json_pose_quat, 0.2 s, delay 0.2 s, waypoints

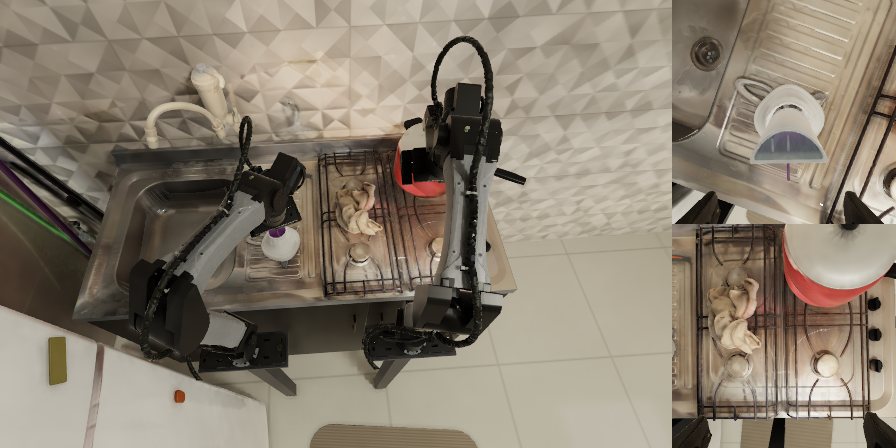R 274 -237 345, 45 2 -89, 1 -100 -2, 93. L 269 112 201, 36 16 -92, 34 -94 -3, 76. Camera -186 -29 945, 50 -1 -86, -6 -100 -2
{"right": {"position": [0.274, -0.237, 0.345], "rotation": [0.010, -0.973, -0.001, -0.232], "gripper": 0.093}, "left": {"position": [0.269, 0.112, 0.201], "rotation": [0.049, -0.965, -0.167, -0.193], "gripper": 0.076}}

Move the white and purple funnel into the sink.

{"left": {"position": [0.283, 0.111, 0.186], "rotation": [0.039, -0.965, -0.163, -0.203], "gripper": 0.075}}
